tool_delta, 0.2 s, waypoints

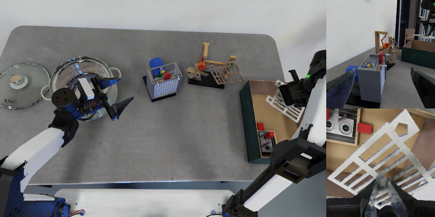R 506 658 356, 19 97 13, -17 -10 98, 16. L -93 620 359, 86 3 51, 51 -1 -86, 83. Camera 852, 5 90 43, 100 -6 0

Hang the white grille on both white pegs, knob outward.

R546502447483510512484 L500500500500500500501
